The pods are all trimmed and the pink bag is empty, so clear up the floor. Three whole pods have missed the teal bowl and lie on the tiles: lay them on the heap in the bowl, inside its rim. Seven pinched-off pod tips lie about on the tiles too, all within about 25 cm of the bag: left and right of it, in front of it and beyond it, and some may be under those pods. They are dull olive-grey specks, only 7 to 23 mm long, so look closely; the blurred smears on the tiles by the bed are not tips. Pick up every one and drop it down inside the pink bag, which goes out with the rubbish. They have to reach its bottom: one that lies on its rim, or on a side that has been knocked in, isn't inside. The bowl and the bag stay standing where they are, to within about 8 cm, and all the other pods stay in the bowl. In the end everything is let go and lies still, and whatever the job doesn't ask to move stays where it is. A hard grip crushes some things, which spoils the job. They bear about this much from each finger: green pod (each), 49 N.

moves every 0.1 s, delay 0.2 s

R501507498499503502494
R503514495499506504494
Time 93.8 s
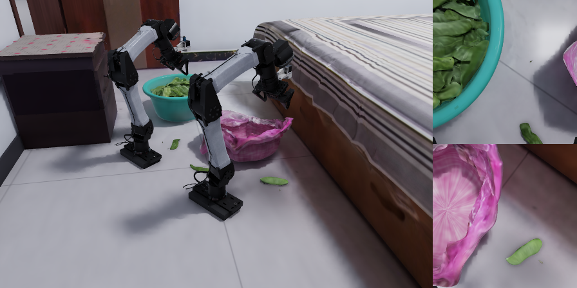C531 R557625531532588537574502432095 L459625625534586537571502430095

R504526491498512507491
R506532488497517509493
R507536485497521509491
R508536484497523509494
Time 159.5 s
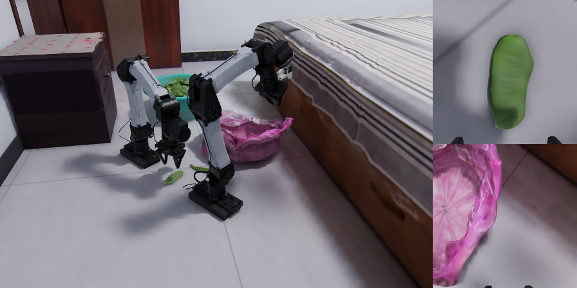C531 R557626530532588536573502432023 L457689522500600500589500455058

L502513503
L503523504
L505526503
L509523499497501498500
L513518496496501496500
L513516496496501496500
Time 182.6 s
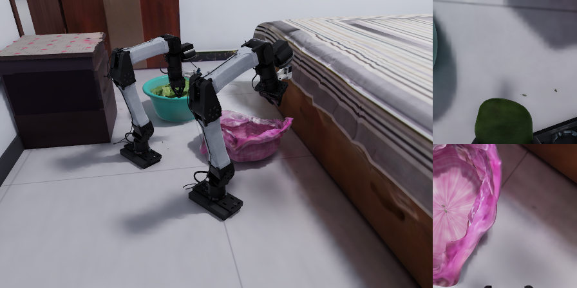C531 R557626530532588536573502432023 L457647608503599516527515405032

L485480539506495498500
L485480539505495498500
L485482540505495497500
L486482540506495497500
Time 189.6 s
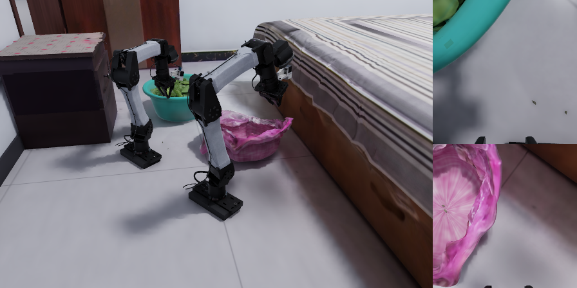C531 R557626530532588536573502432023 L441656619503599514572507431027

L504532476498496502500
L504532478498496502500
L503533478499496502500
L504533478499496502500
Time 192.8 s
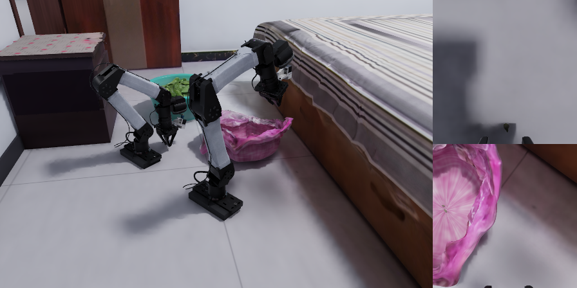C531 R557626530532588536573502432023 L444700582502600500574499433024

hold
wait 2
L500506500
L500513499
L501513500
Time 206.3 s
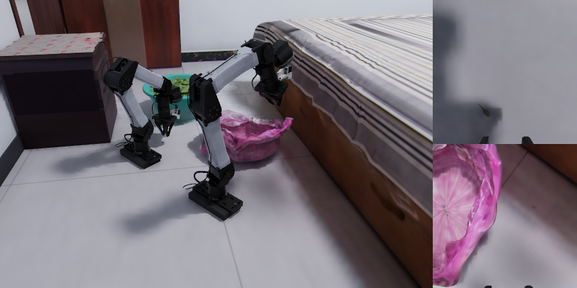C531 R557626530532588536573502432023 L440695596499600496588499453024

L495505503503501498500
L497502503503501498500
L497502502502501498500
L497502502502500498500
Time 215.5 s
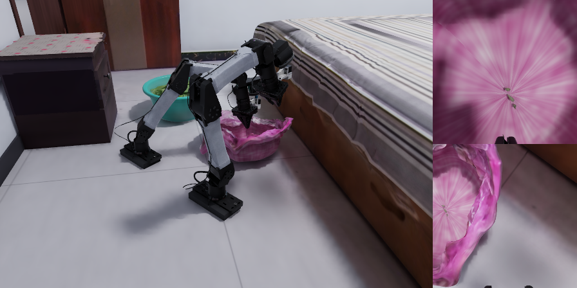C531 R557626530532588536573502432023 L537678584519598500576485437004

L501521502502499503500
L501519502502499503500
L500521502502499503521
L500523502502499503521
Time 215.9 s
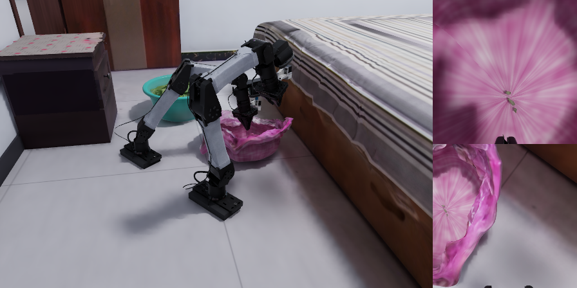C531 R557626530532588536573502432023 L537680584519598500576485437004

L500522502502499503512
L500519502502499503500
L501518502502500502500
L500517502502500502500
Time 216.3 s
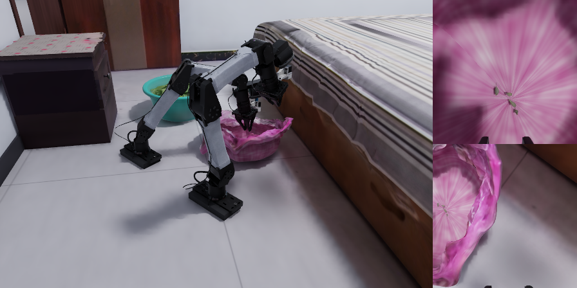C531 R557626530532588536573502432023 L537681584518598500576485437024

L500517502502500503500
L500515502502500503500
L501509501
L501502500
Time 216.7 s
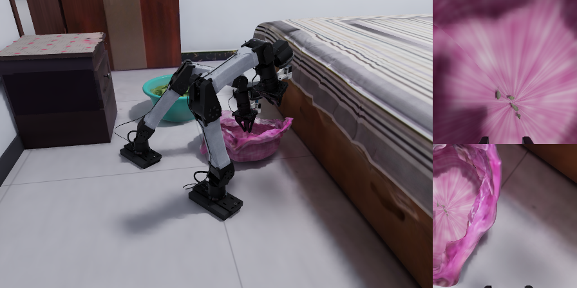C531 R557626530532588536573502432023 L537684585517599500577487437024

L501498500
L501497501
L500497501
L500497500
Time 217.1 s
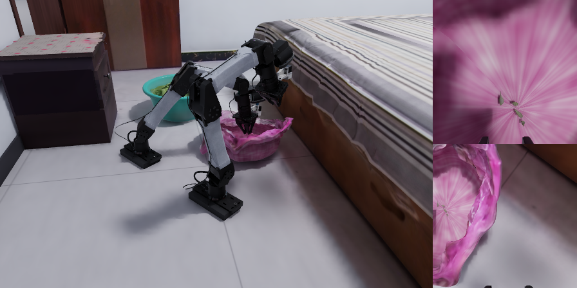C531 R557626530532588536573502432023 L537686585516599501577489437024

L500497500
L500497500
L500497500
L500498500
L500497500
L498487496500502499500
L497477492501505498500
L493459484502511496500
L490442477503516494500
L485427469504520493500
L481422465505522492500
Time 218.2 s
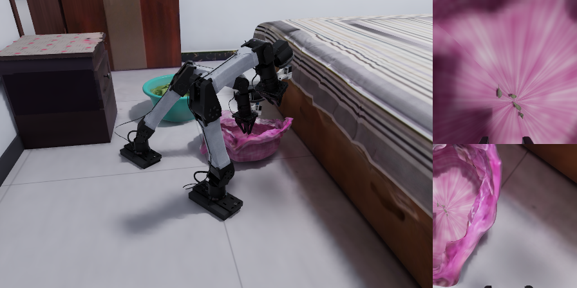C531 R557626530532588536573502432023 L536683582515599501574489433024

L471430461505524494500
L462440458505525497500
L461457461505523500500
L462471466504521502500
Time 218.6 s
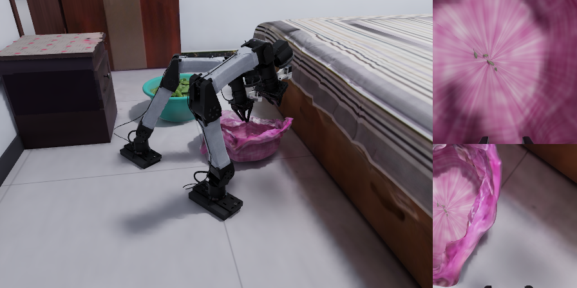C531 R557626530532588536573502432023 L532661570524597501557486419024

L463485470504518503500
L463494471504517504500
L463498471504517504500
L464499469504518503500
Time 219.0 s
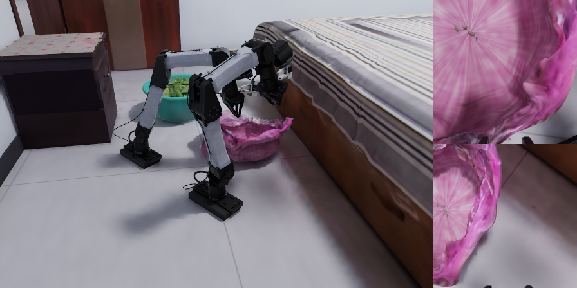C531 R557626530532588536573502432023 L521651558525597499538489408024

L465505471504518503500
L466511473503517503500
L470518476503517503500
L474522477503516502500
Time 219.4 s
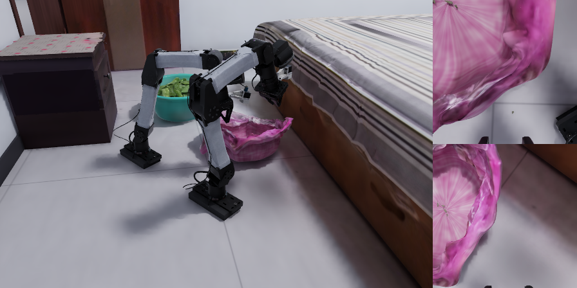C531 R557626530532588536573502432023 L510652547519598498522494403024

L479525479503516502500
L481527480502516501500
L483530483502515501500
L484532484501515501500
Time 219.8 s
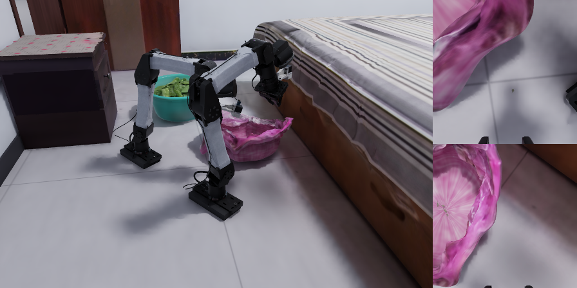C531 R557626530532588536573502432023 L500661539512599499506499400024

L487533486501515500500
L488535487501515500500
L490536490500515500500
L492537492500515500500
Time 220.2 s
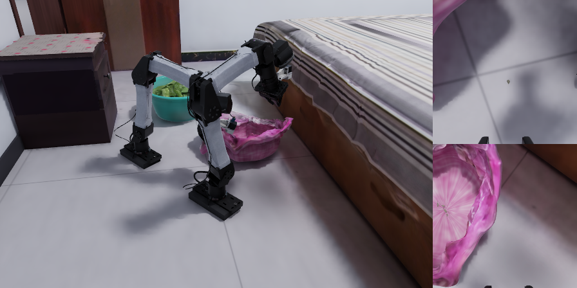C531 R557626530532588536573502432023 L493673535505600501491502400024

L496537496499514501500
L499535498499512501500
L501532498498510501500
L500530499498508502500
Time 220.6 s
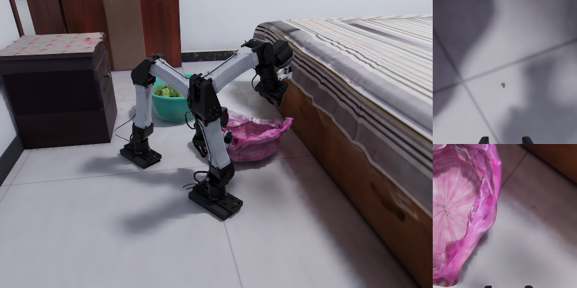C531 R557626530532588536573502432023 L489684533504600502478503402024

L500525500498507502500
L500522501498506502500
L500519502498505502500
L499518502498504503500
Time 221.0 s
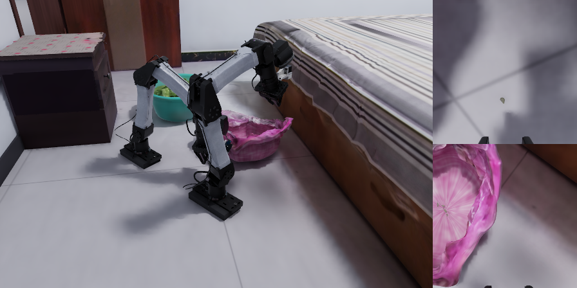C531 R557626530532588536573502432023 L490692534503600502471503404024

L498516501498503503500
L497516502498503503500
L496514502498503503500
L496513502498502503500
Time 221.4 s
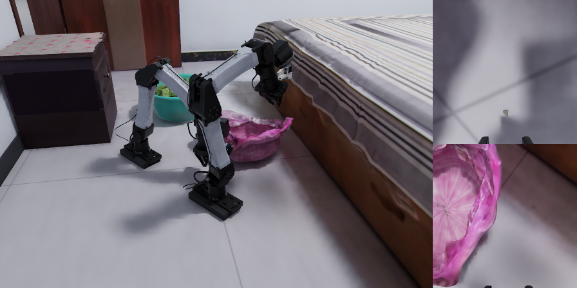C531 R557626530532588536573502432023 L490695534503600502468502405024

L496513501498502503500
L495511501499502503500
L495509501499501503500
L495508501499501503500
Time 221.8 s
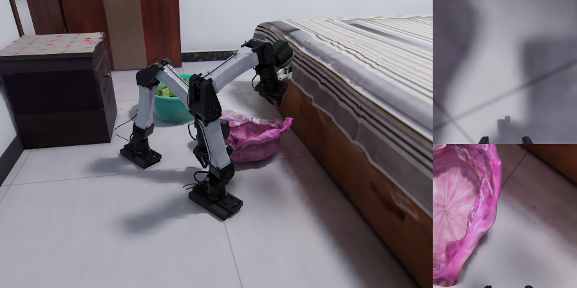C531 R557626530532588536573502432023 L491697535503600501467502406024

L495508501499501503500
L494507501499501503500
L495506501499501503500
L497504500
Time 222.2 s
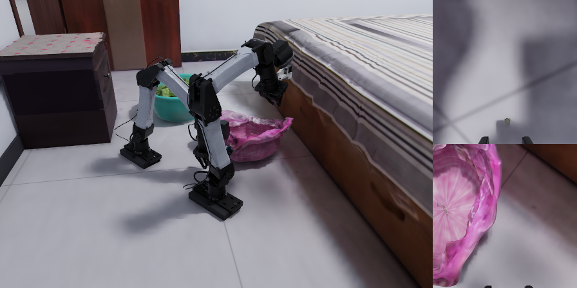C531 R557626530532588536573502432023 L490698535502600501466502406024

hold
hold
hold
hold
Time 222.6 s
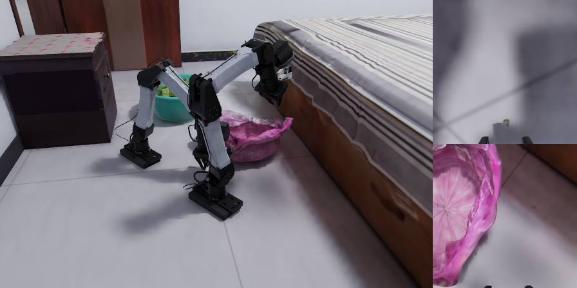C531 R557626530532588536573502432023 L489699535500600500465500406024

hold
L501505500
L502510499
L502511499
L502510499
L503507499
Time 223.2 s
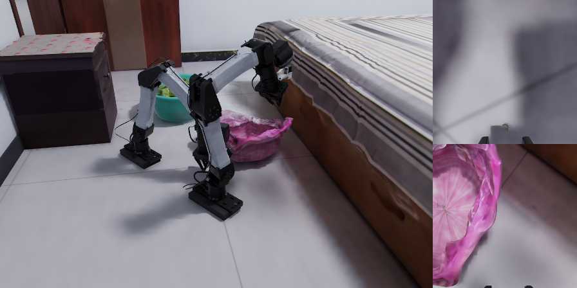C531 R557626530532588536573502432023 L489701535499600500465500406024

L503505499
L502505499
L501505500
L501504500
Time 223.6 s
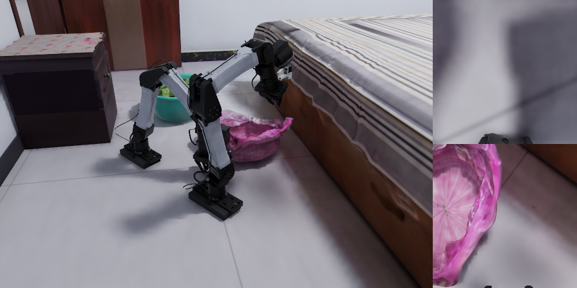C531 R557626530532588536573502432023 L490704535500600500465500406024

L500503500
L499503500501499500495
L499503500501499500495
L499503501501499500495
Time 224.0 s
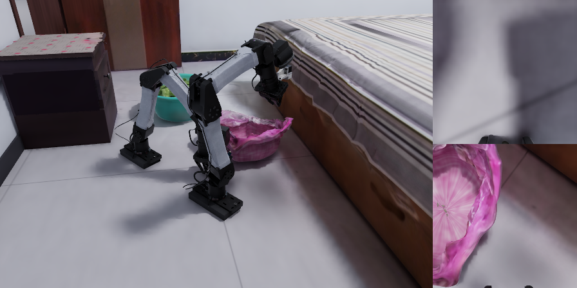C531 R557626530532588536573502432023 L490704534500600500465500406023

L499503501501500501495
L499503501501500501495
L499503500501500501495
L499503501501500501495
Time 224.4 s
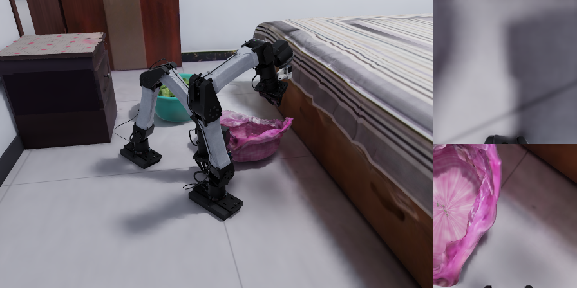C531 R557626530532588536573502432023 L490704534500600500465500406016

L499503501501500501495
L499503500500500501495
L498503500500500501495
L498503501501500501495
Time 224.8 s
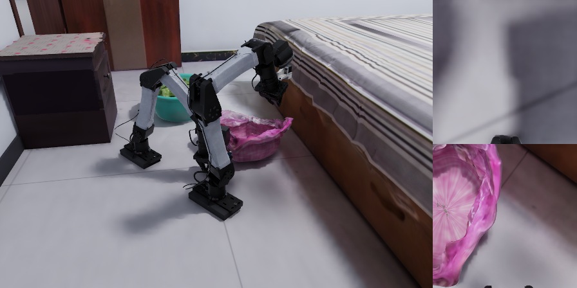C531 R557626530532588536573502432023 L490704534500600500465500406007

L498503501
L498496501
L498489501
L499474500500500501509
L499460500
L502461499
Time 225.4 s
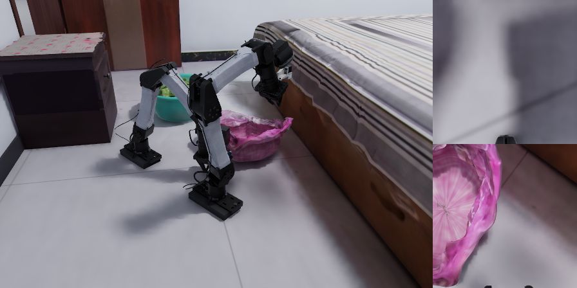C531 R557626530532588536573502432023 L490704534499600500465500406003

L503468499
L500479500
L500484500
L502485499
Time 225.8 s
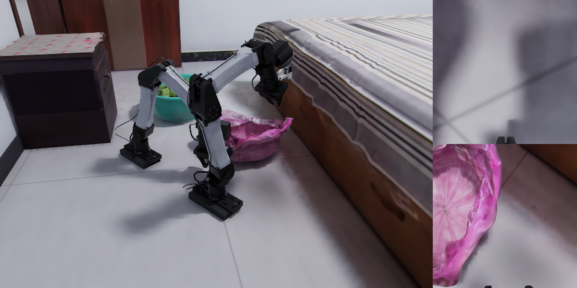C531 R557626530532588536573502432023 L490698534498600501465500406003

L503485499499500497500
L504486498499500497500
L504489498499500497500
L503495499
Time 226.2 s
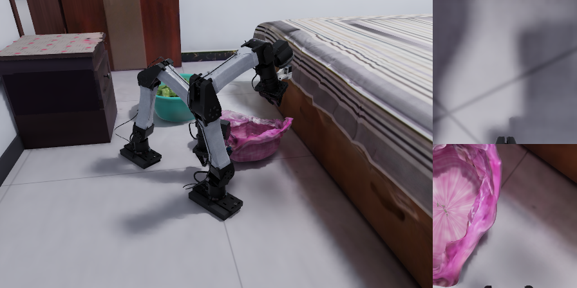C531 R557626530532588536573502432023 L489696535498600501465500406003

hold
hold
hold
hold
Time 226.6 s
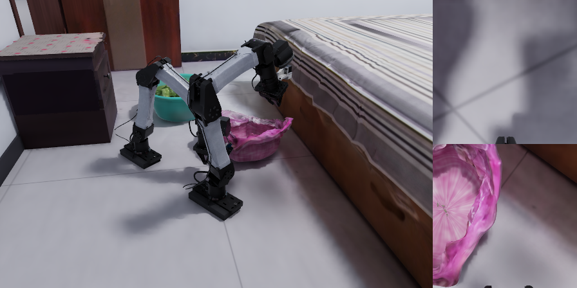C531 R557626530532588536573502432023 L490694534500600500465500406003

L502490499500499499500
L504480498500498497500
L509460498500497495500
L512445499500495493500
L516434505500492492500
L516432512500489493500
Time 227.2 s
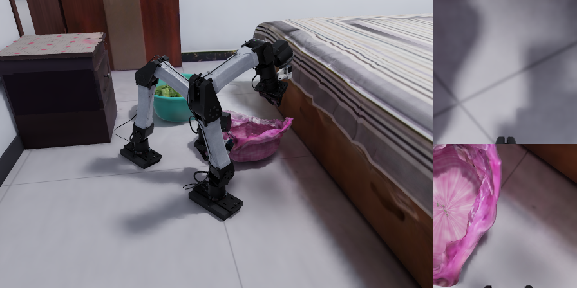C531 R557626530532588536573502432023 L492687533503600499467500406003

L519437524500486495500
L523442533499483496500
L527454540499482497500
L529466541500482498500
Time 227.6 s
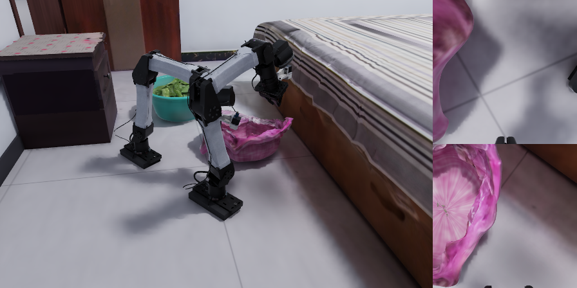C531 R557626530532588536573502432023 L501663535516599496477499403003

L529486539500485501500
L528499535500487503500
L528507534500488503500
L530509532499489501500
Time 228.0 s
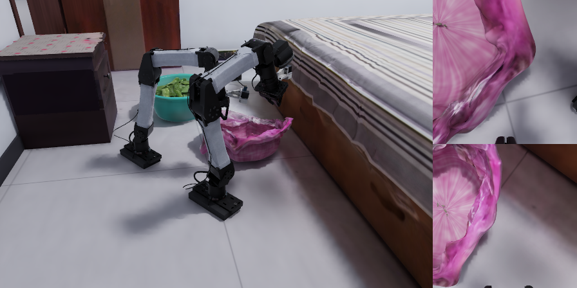C531 R557626530532588536573502432023 L511649548523597497495498400003

L531513532499489500500
L531517531498489500500
L532524530498489500500
L532529529498490500500
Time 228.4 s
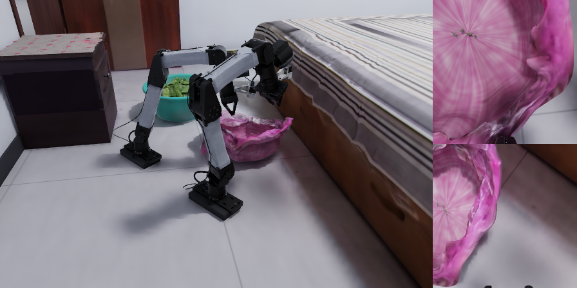C531 R557626530532588536573502432023 L519650560523597500508498400003

L531534526497490500500
L531537524497490500500
L529540522497490500500
L526542520497491501500
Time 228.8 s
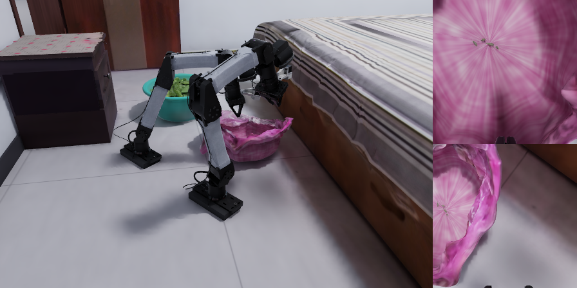C531 R557626530532588536573502432023 L526657570520598501519497402003

L520533513498493500500
L516533510498494500500
L513533508499495501500
L513536509499495502500
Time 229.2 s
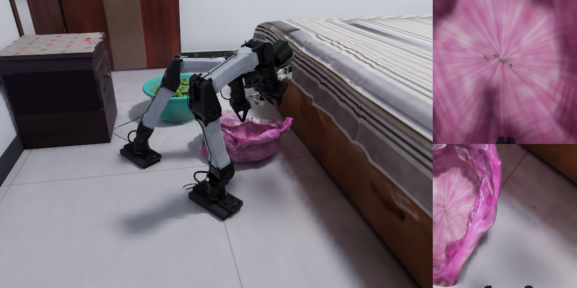C531 R557626530532588536573502432023 L531666576519598501528496404003

L511534509499495502500
L509532508499496502500
L507528507499496502500
L507526506499497501500
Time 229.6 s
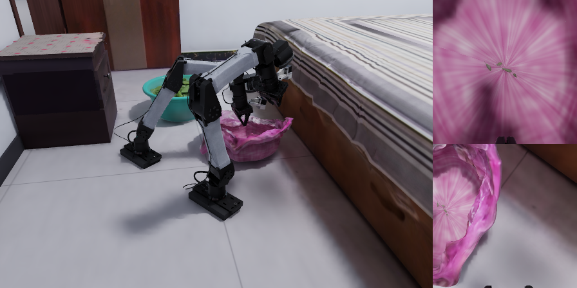C531 R557626530532588536573502432023 L533672578518598502531496405003

L506527506499497502500
L505527506499497502500
L505526505499497502500
L504525504499498502521
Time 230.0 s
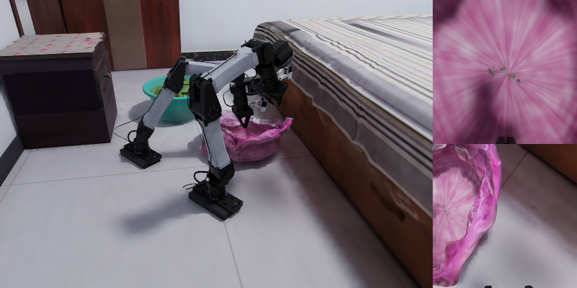C531 R557626530532588536573502432023 L534675579518598502533496406003

L504524503500499502521
L503521503500499502512
L503520502
L503519502
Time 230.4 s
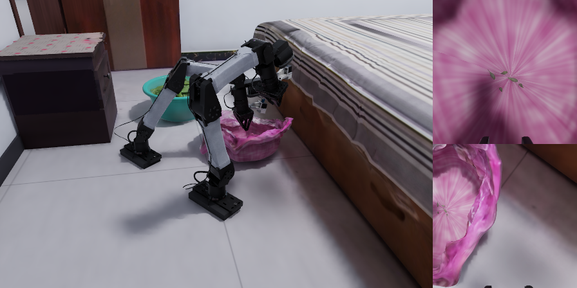C531 R557626530532588536573502432023 L534677579518598502534496406023

L502518502
L502518502
L502518502
L501516502
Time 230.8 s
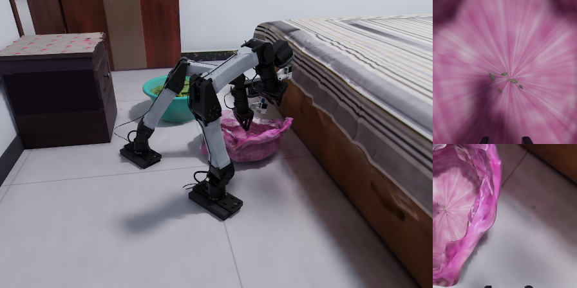C531 R557626530532588536573502432023 L534678579518598502534495406023

L501510501
L501502501
L501498501
L501498500
